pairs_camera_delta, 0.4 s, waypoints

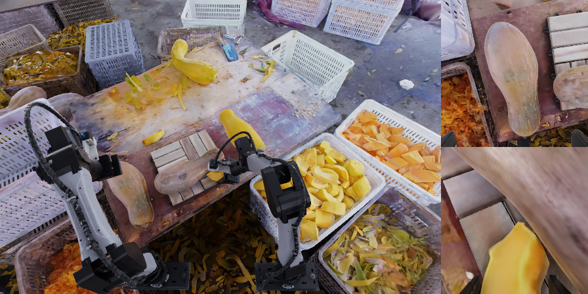R -5 125 994, -68 37 64, -2 -87 49, 55. L -367 80 724, -12 18 98, 94 -29 17, 93. Camera 927, -3 -56 -83

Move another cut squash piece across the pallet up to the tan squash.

R: position x=+16 y=-27 z=-76 rotation rx=-0.3 ry=-2.0 rz=-0.5 grip=-1 | L: position x=+0 y=+0 z=+0 rotation rx=+0.1 ry=+0.0 rz=+0.0 grip=+1
